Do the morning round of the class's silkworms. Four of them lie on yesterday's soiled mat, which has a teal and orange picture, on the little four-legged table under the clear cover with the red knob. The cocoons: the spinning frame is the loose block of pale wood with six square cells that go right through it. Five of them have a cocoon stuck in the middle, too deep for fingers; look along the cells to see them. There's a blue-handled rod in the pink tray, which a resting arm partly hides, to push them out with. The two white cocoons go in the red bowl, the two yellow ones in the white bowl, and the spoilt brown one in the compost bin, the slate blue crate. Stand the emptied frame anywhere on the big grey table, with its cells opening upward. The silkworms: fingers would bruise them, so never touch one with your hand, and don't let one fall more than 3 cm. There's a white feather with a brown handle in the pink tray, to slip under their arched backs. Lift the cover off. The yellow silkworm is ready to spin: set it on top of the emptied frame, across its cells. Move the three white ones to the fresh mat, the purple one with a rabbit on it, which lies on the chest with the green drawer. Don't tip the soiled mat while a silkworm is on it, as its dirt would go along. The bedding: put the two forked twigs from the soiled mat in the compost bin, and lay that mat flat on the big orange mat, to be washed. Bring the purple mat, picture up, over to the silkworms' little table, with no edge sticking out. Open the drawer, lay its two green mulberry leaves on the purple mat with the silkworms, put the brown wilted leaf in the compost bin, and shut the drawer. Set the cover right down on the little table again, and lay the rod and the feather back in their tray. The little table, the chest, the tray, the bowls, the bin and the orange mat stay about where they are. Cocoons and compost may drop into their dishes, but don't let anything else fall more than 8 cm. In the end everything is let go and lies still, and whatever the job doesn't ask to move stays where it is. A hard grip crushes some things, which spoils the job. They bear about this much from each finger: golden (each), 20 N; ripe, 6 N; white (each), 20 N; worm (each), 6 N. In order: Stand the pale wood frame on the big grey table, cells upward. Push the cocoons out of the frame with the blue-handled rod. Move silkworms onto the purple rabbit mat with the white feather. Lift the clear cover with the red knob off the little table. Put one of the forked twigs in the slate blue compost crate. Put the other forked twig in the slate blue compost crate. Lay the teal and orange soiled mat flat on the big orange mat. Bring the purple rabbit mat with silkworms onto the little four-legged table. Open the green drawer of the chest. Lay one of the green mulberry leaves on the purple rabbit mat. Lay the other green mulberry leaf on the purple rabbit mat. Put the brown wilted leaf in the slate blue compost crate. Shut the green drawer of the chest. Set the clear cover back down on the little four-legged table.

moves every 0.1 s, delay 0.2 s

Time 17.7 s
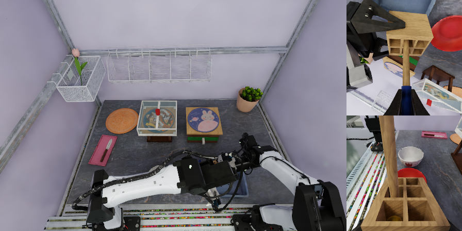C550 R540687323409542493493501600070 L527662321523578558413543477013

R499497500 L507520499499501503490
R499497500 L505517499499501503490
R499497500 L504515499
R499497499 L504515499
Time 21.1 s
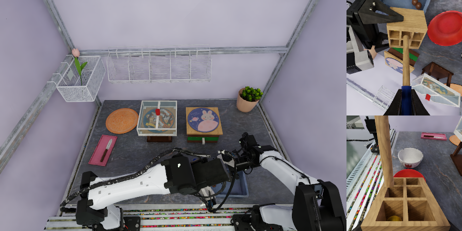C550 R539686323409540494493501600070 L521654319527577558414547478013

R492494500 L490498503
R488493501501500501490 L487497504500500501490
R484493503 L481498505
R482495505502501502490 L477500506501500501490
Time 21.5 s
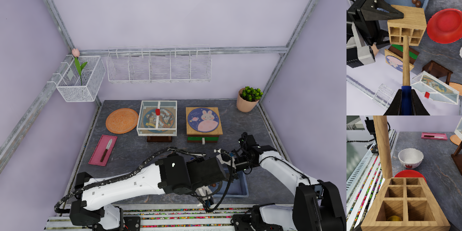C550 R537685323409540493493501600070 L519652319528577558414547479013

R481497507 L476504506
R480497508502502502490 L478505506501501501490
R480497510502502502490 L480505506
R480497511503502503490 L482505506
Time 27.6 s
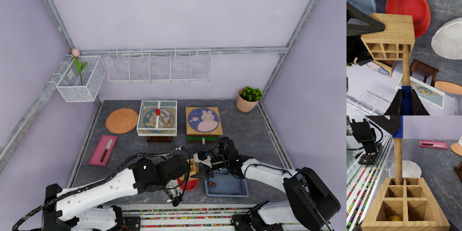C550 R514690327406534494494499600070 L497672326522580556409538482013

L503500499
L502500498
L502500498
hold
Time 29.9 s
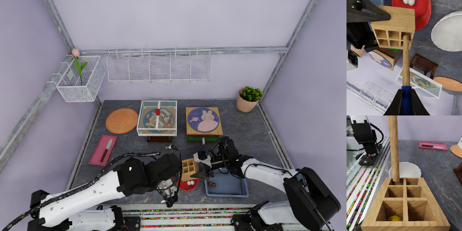C550 R514689327406534494494499600070 L492662324527576559413545482013

R499500498 L494489501
R497500496 L498489502500501499490
R495500493 L501488503
R493500491 L503487505
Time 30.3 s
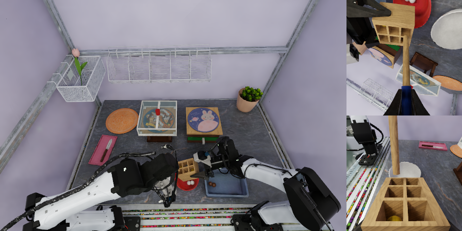C550 R514690328406534495494499600070 L490661324527575560413546481013

R493500490 L504488505500502500490
R495500491 L504490505
R496501490 L504491504
R497501489 L503492504
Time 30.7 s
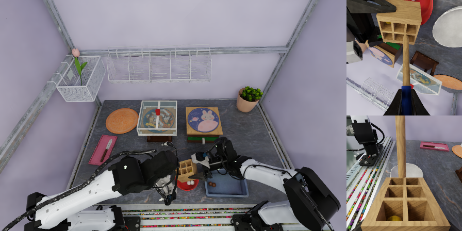C550 R512689326406535494493499600070 L492659325527576560413545482013

R497500490 L503493504
R498500492 L503494503
R499500495 L503493503
R501501495 L503492502
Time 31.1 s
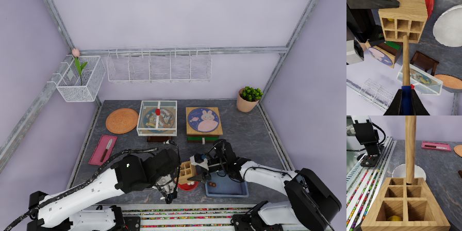C550 R510689324407535494493499600070 L492659326526576559412544482013

R501501495 L503492502
R501501494 L503492502
R501501495 L503492502
R501500496 L503492502
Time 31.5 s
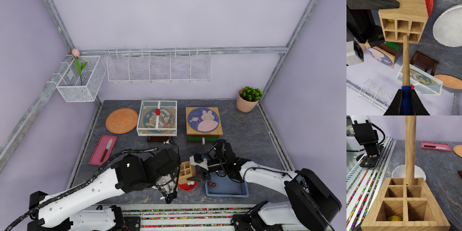C550 R510690324406535494494499600070 L492660326526576559412544482013

L503493502
L502496501
hold
hold
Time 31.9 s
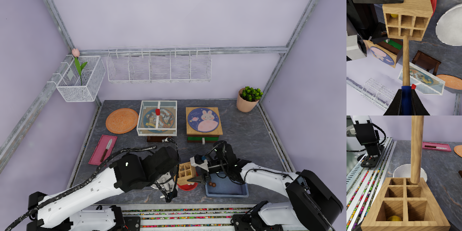C550 R511689323406534494494499600070 L493658326528576559413546483013

hold
L502502501500500501490
L504505501500500502490
L504505501
L504505501499500502490
L504505501499500503490
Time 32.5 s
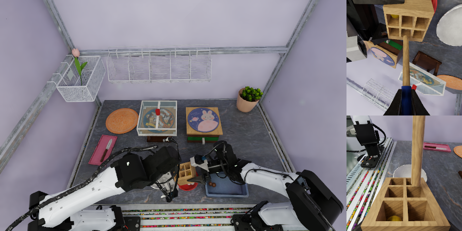C550 R511689323406534494494499600070 L494659327527576559412545483013

L504505501
L504507501499500503490
L504507500499500503490
L504506500499501503490
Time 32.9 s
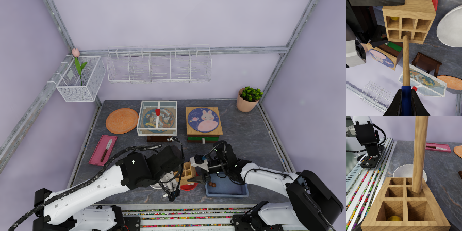C550 R511689323406534494494499600070 L495660327526577558411543482013

L504507500
L504507499
L504507499
L504510499
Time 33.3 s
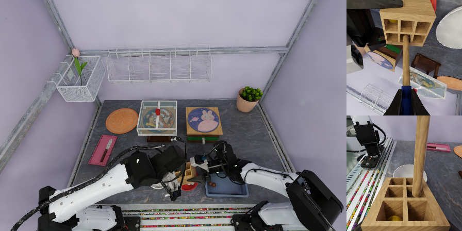C550 R511689323406534494494499600070 L496661328525578557411541482013

L503514499
L502515498499500503490
L503516498
L503516498
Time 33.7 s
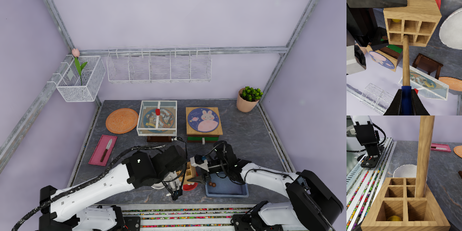C550 R511689323406534494494499600070 L497662329525578558411542482013

L502516498
L502516497
L502517497
L502517497
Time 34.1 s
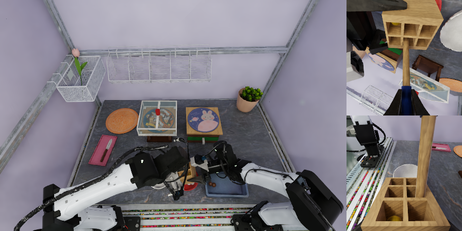C550 R511690323406535495494499600070 L499664329525578557411541483013

R499497500 L502518498
R498496500 L503518498
R498495500501498502490 L503518498
R498494499501498503490 L502517498
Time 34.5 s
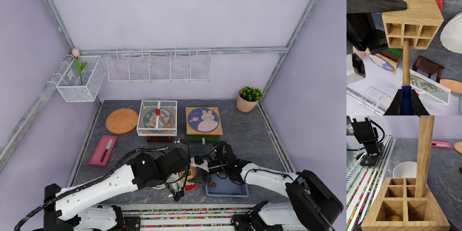C550 R511691323407537496495501600070 L499666329525578558411541483013

R497493499501498503490 L502516498
R497493499501498503490 L501514498
R497493499501498503490 L501514498
R497493499501498503490 L501514497
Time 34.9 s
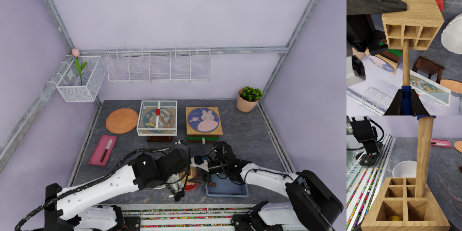C550 R511691323407537496496501600070 L499667329525578558410541483013

R498494499501498503490 L501514497
R499496499 L499512498
L497507499
R501504501 L495501500
R502506502498502496490 L496497500
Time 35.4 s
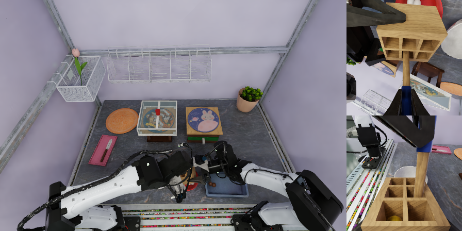C550 R510688322405531493492497600070 L501671328524579556410540482013

R502506502498502496490 L496497500
R502507502498502496490 L496497500
R502507502498502497490 L497497500
R502507501499502497490 L497497500
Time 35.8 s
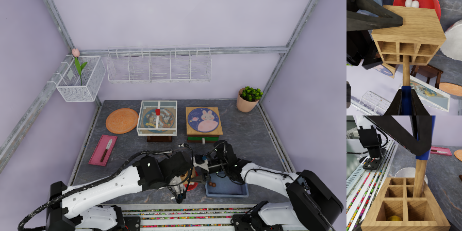C550 R510688322405532493492498600070 L500671328524579556410540482013

R502506501499502497490 L498497501
R502505501 L499496501
R501503501 L501496500
R500502501 L502496500
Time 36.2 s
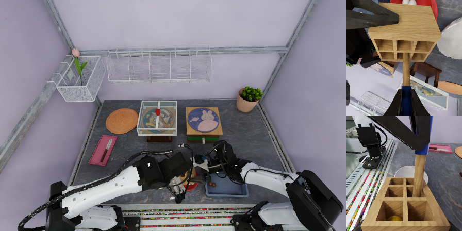C550 R510689322406534493493500600070 L499671328522579557409538482013

L502497500
L502498500
L502498500
L502498500
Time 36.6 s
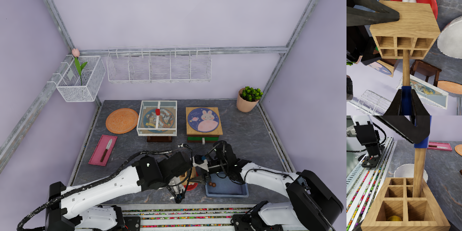C550 R511690323406535494494500600070 L499671328522579557410539482013

L502498500
L502498499
L502498499
L500493499
L497488500
L492479499
L487474498
L481475496501500498490
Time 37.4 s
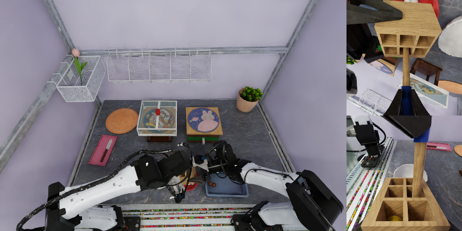C550 R510690323406535494494500600070 L500667328524578558411541482013

L478477495502500496490
L481483494502500495490
L486489496501500496490
R498498500500499500490 L489497497
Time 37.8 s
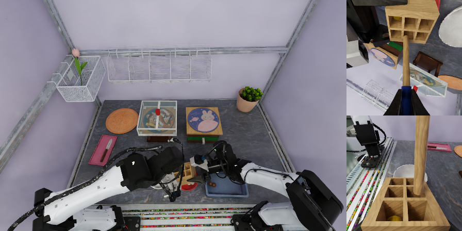C550 R510689323406534494494499600070 L494656327529574560414548483013

R495494500500498500490 L489501498499499503490
R486491501500494501490 L482501496499498504490
R478488502499492501490 L474499495500497503490
R470488502499489501490 L463498493502495503490
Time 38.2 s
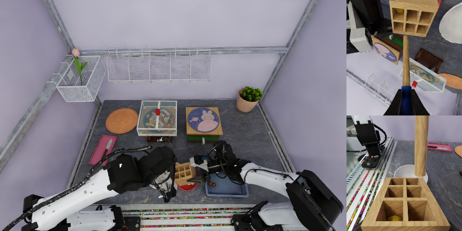C550 R509689323406534493492499600070 L491654326530573561415549483013

R467489500498486501490 L456501492502494503490
R465492499498485501490 L453508492502493505490
R465494498498485501490 L452515492500492507490
R468497497498485501490 L455518493500492508490
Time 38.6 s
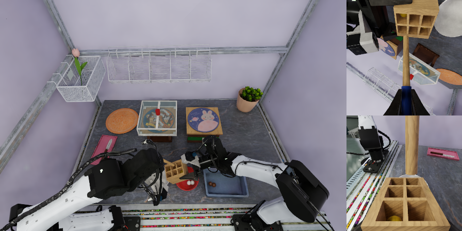C550 R498685325408533482480498598070 L480649323531569565417553483013

R472498496498486501490 L460519494500493508490
R478499497497488501490 L466518495499494507490
R484501496497490501490 L472517497499494506490
R487501495497491500490 L479518498499495507490
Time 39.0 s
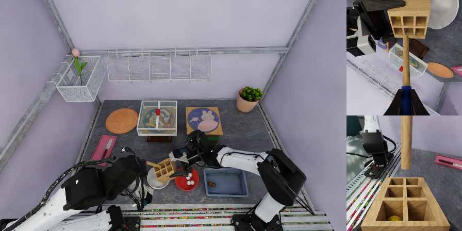C550 R488685325410533470468498595070 L467650320527567569418554480013

R489501495497493500490 L483518498499497506490
R491500496497493500490 L485516499499497506490
R493500496497494500490 L486514499499497505490
R496501497497495500490 L491513500499498505490
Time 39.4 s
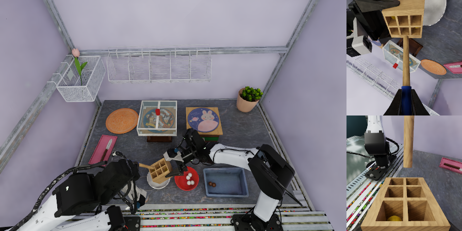C550 R484686325412532465462498592070 L461652319524567570419553477013

R496502496497496500490 L492514500499499506490
R496503496497496500490 L492515500499499506490
R494504497497496500490 L491516500499498506490
R495502498498496500490 L492515501499498505490
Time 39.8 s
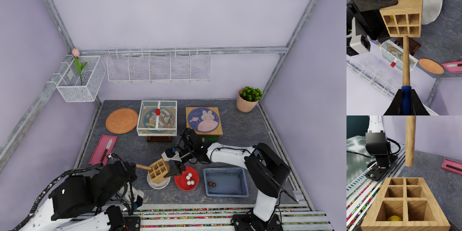C550 R482687325413532462460498591070 L459653318523567570419553476013

R497500498498497500490 L494513501499499505490
R499498498498497500490 L496511502499499505490
R500498497497498500490 L498510501498500504490
R500499497497498500490 L499510501498500504490
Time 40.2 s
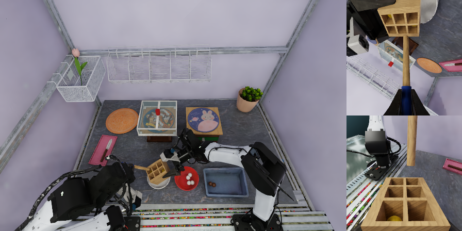C550 R481688325414532461458498591070 L457654318522567571418553476013

R500499497497498500490 L499510501498500504490
R500499497497498500490 L501509500498500503490
L501506500
L501503500
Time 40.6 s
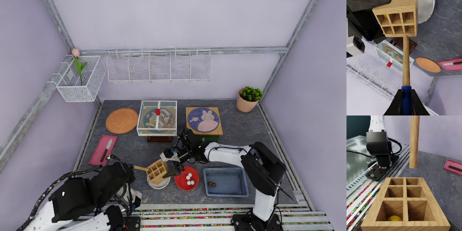C550 R481687325414531460457499590070 L457656318520568570417550475013

L501502501
hold
hold
hold
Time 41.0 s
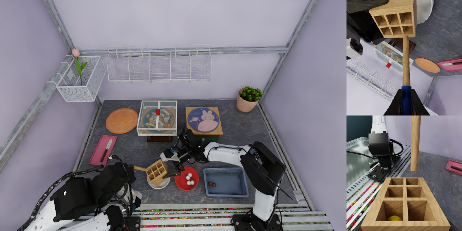C550 R481687324414531458456500590070 L457657319519569570417549475013

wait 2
L502502501499500501490
L503504501499500502490
L503504501
L504505502498500503490
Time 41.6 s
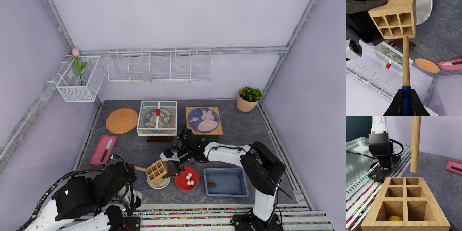C550 R481687324414531458456500590070 L457657319518570569416548474013

L504504503498500503490
L504504503498500503490
L505503502498501503490
L506502503499501503490
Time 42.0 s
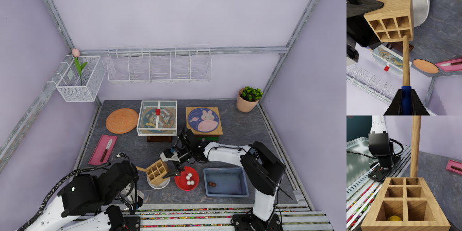C550 R481687324414531458456500590070 L459660320515572567414543473013

L506502502499501503490
L506502503499501503490
L505501504499500503490
L505500503
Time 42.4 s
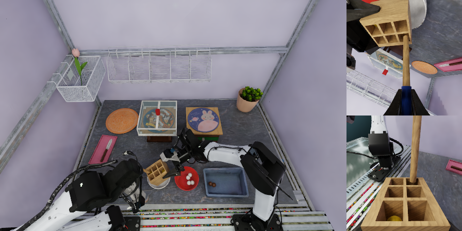C550 R481687324414531458456500590070 L460662320512575565412539472013

L505501503
L504501503501500500490
L503501502
L504504502
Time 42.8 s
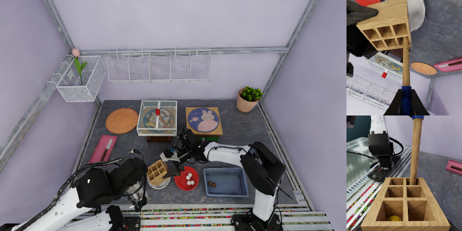C550 R481687324414531458456500590070 L461663321510576564411536471013

L504505503
L504504503
L504504503
R500498501 L505505503
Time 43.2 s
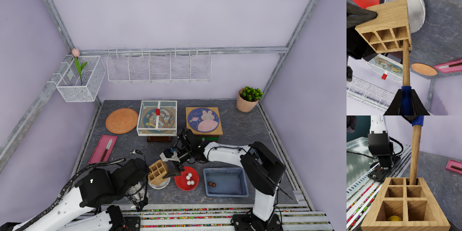C550 R481688324414531459457501590070 L462665321510576564411535471013

R500497500 L505505503
R500497500 L505505502
R500497500 L505505502
R500497500 L505505501
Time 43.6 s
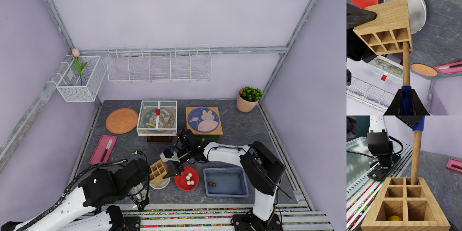C550 R481688324415531459457501590070 L463667322509576564411536471013

R500497500 L505506502
R500497500 L505506502
L505504502
L504500501
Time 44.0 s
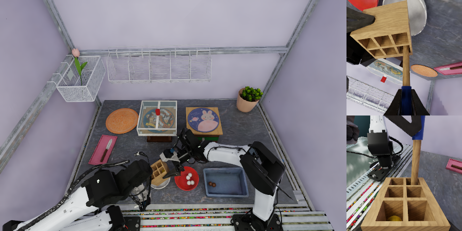C550 R481688324414531459457501590070 L463670323509576564411535471013

L503498501
L503498500
L502498500
L502498500
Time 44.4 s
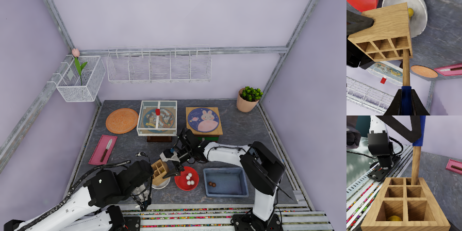C550 R481688324414531458457501590070 L464670323509576564411535471013

L501498500
hold
hold
hold
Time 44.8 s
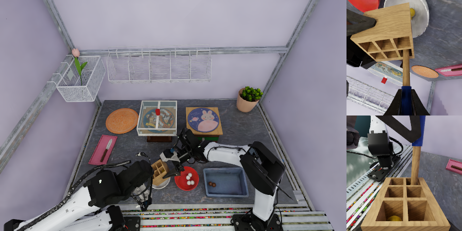C550 R481688324414531458457501590070 L465670323510576564411536471013

hold
L497492499
L494484498
L490475495500500499490
L486468493501500498490
L481471490503500495490
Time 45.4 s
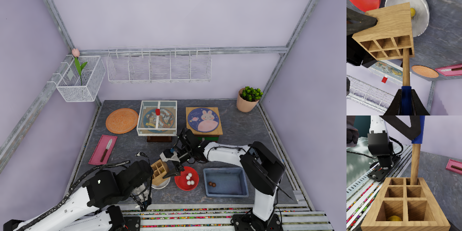C550 R481688324414531458457501590070 L464667322511575565412538472013

L478476487505500491490
L480482488506500491490
L483487491504500493490
R499502500 L492492495
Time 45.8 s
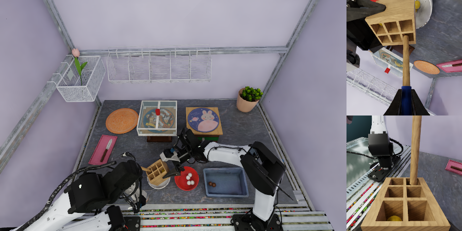C550 R481687324414531458456500590070 L459658319519569570416548474013

R497501501 L498493498
R493501501 L503491499
R488501501 L506488501499500502490
R484503500 L508489502
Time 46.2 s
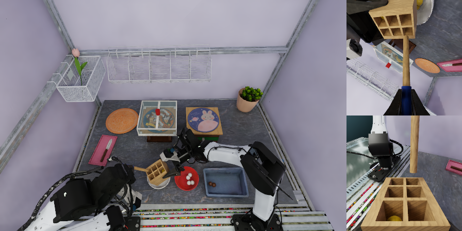C550 R481687324414530459456500590070 L457657318521568570418551475013

R483507500 L507490503499498503490
R484512501 L505492502499498503490
R488515503499502497490 L501493502
R489516505499502497490 L500494502
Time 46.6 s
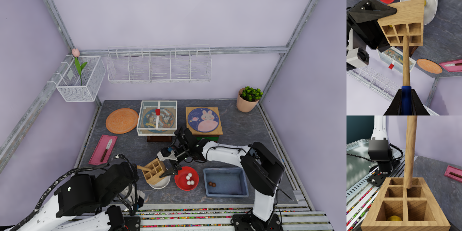C550 R477683323414529457455498589070 L461655318520570569416549475013

R488514505499502497490 L500494502
R486514505500502497490 L503493502
R488514504500502497490 L503494501
R490515504500503497490 L502496501500498502490
